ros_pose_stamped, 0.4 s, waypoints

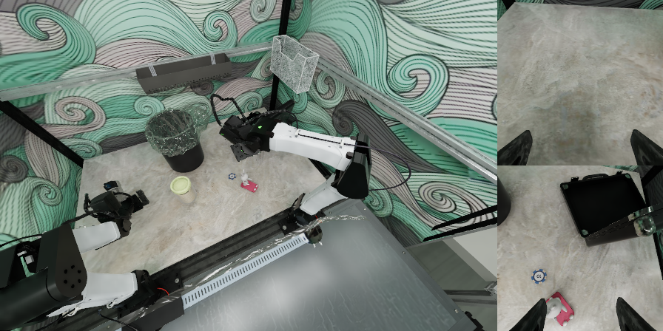R 299 -184 211, 62 -19 -76, -3 -98 22, 69. L 374 330 53, 83 5 -56, 8 -100 4, 96. Camera -119 0 720, 53 -24 -81, -42 -91 0
right_pose: {position: {x: 0.2986, y: -0.1836, z: 0.2109}, orientation: {x: 0.939, y: 0.023, z: 0.326, w: 0.109}}
right_gripper: {position: 0.0691}
left_pose: {position: {x: 0.3737, y: 0.3305, z: 0.0532}, orientation: {x: -0.883, y: -0.045, z: -0.468, w: 0.002}}
left_gripper: {position: 0.0956}

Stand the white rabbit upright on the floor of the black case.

right_pose: {position: {x: 0.2478, y: -0.1337, z: 0.1366}, orientation: {x: 0.895, y: -0.294, z: 0.315, w: 0.119}}
left_pose: {position: {x: 0.3738, y: 0.3305, z: 0.0533}, orientation: {x: -0.883, y: -0.045, z: -0.468, w: 0.002}}
